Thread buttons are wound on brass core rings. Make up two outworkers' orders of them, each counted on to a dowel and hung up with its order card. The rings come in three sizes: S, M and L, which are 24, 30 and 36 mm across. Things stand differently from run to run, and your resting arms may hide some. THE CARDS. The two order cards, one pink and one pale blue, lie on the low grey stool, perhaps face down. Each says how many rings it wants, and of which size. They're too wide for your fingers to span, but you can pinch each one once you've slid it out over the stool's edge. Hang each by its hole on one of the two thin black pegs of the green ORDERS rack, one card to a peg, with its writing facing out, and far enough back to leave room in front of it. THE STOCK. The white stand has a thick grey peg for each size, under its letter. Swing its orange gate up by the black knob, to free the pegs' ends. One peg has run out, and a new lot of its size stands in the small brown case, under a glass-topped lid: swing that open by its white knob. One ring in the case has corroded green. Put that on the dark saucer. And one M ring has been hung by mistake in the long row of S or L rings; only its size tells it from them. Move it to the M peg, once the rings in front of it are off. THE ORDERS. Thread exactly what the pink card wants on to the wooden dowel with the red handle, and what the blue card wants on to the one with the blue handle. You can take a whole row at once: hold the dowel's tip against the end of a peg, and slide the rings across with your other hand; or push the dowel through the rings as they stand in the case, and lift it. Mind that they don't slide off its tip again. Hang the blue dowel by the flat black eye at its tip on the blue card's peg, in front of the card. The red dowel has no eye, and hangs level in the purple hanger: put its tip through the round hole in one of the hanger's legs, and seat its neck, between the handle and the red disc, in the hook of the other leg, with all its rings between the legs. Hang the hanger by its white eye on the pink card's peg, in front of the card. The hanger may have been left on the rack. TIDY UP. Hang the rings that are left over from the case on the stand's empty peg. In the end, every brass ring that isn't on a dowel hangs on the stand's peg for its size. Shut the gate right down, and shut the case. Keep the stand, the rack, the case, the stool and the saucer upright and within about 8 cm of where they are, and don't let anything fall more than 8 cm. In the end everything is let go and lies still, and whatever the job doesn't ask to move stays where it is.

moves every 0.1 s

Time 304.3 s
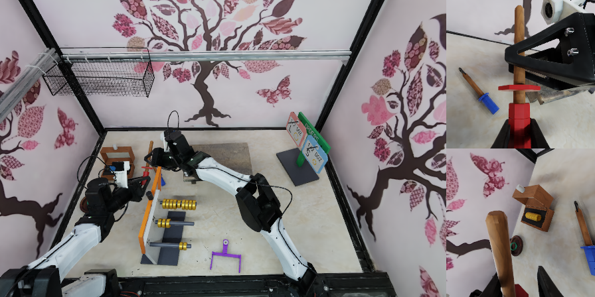C550 R429676383414542530551580531037 L430681366546532583585458469020

L501509496497501500490
L501510495497501500490
R507495498500500500500 L501509495497501500490
R513490496501499501500 L501509496497501500490
R526488491503497499500 L501509496497501500490
